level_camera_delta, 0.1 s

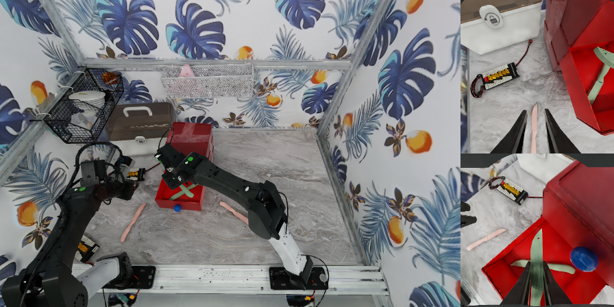R -215 691 438, -41 82 41, 72 1 69, 18. L -374 705 412, 17 77 62, 96 0 -27, 29. Camera 872, 0 78 63, 100 0 0

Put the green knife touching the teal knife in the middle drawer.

R500520510500500500482 L500500500500500500501
